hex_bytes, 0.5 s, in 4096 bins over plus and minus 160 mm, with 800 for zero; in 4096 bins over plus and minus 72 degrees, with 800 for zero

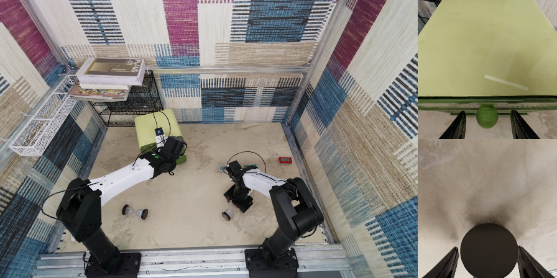R 120 880 324, -11 99 -12, 72 0 -69, 70. L -206 712 523, -30 55 78, 94 2 35, 51. Camera 904, 0 78 63, 100 0 0

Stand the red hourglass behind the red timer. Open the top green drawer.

7FC802802800800800AF17F98008057FE7F980CE45
